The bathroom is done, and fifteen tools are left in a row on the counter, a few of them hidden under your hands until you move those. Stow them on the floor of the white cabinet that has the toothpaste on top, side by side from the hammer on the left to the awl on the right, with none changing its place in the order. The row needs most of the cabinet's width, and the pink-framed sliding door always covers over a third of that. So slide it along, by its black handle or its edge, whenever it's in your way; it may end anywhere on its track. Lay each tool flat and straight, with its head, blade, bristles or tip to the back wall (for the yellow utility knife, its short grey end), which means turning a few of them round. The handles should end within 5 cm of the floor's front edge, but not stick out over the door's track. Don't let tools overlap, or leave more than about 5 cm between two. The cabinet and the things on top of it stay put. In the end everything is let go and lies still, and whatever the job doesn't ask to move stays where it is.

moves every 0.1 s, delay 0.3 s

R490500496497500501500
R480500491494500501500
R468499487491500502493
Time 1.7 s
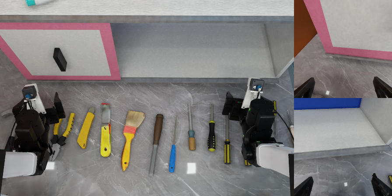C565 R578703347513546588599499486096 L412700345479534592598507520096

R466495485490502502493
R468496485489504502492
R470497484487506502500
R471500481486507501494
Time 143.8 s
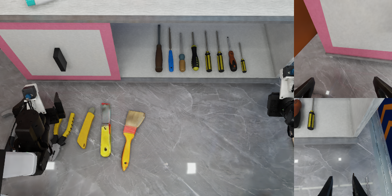C565 R603700341510575565600493494032 L412701344479534592598507520096

R511506465502492503506
R510507464501492503500
R508507465501491504500
R507508466501491504500
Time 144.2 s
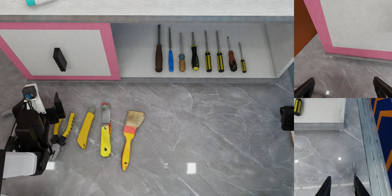C565 R612702331509575566600495493039 L412701344479534592598507520096

R503512470501491504500
R500517473501491504500
R492515483501491505500
R490518487502492504500
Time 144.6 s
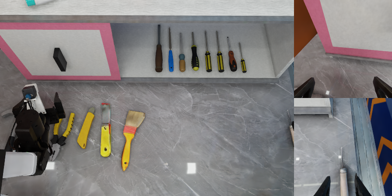C565 R620704320507575566600496494040 L412701344479534592598507520096

R490517492503493503500
R491515493503495503500
R494513496503496502500
R495509499504496500500
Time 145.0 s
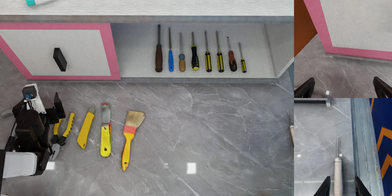C565 R622709314503576565600498497040 L412701344479534592598507520096

R495510499504497500500
R494509499504497501500
R494507499504497501500
R494507500504497501500
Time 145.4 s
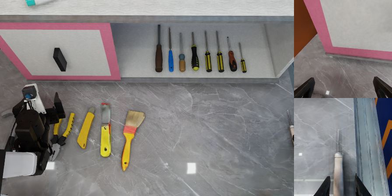C565 R622713313501577564600499499040 L412701344479534592598507520096

R493508500504497501500
R492508500504497502500
R493504500504498502500
R493501501504498501500
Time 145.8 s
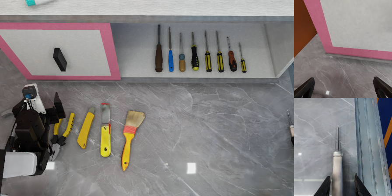C565 R622716313501577564600499499040 L412701344479534592598507520096

R493499500504498501500
R492499499503498502500
R492499499503498502500
R492499499503498502500
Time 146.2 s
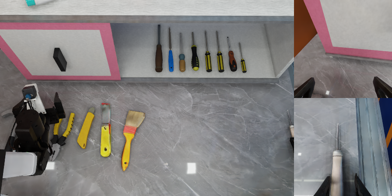C565 R622718313502576564600498500041 L412701344479534592598507520096

R493499499503498502500
R496498500502498501500
R499497501
R500498501
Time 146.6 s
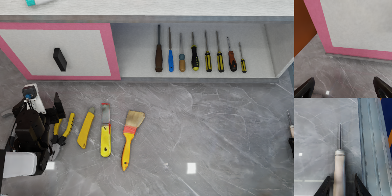C565 R621718312500576565600500500041 L412701344479534592598507520096

R500498501
R501498500
hold
hold
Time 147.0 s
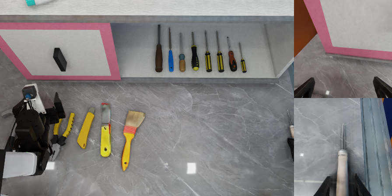C565 R620718313498575566600501502041 L412701344479534592598507520096

hold
hold
hold
hold
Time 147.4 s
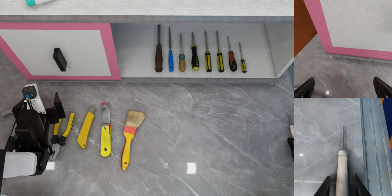C565 R620718313499575567600500502041 L412701344479534592598507520096

hold
hold
R502499501
R502499501
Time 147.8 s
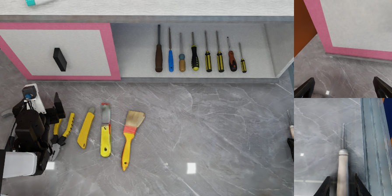C565 R620718312498575566600501502041 L412701344479534592598507520096

R502499501501501499460
R501499501500501499460
R501500501500501500481
R501500500500500500483
R501501500500500500483
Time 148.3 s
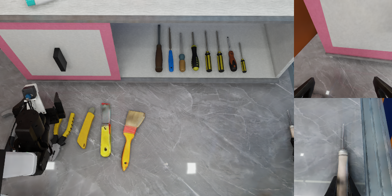C565 R620718312498575566600501502018 L412701344479534592598507520096

R501501500500500500483
R500493500
R500485500
R499474501
R498467502
R493467504
R488470505498500503490
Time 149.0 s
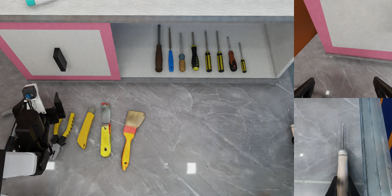C565 R620715313499574567600499502018 L412701344479534592598507520096

R483475508497500504490
R482477511496501505490
R487486507496501504490
R492495502496502503490
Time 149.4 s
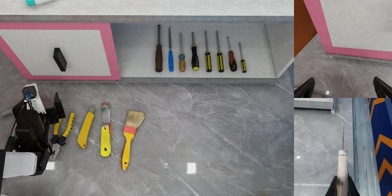C565 R621703315501572569600496502018 L412701344479534592598507520096

R496502497496502503490
R496503497497502502490
R497502498
R498501499
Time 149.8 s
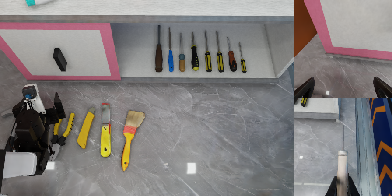C565 R618697318500573568600499502018 L412701344479534592598507520096

R498501499
R498501499
hold
hold
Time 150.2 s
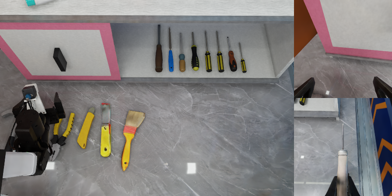C565 R618698318500574567600500501018 L412701344479534592598507520096

hold
hold
hold
R494501509
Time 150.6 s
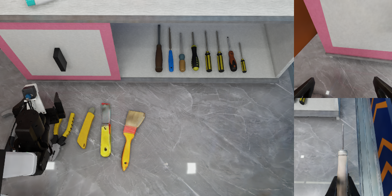C565 R617698318500574567600500500018 L412701344479534592598507520096

R489501518
R484500528
R485499533
R487500536501503500490
R489500538501504500490
R492498541502505499490
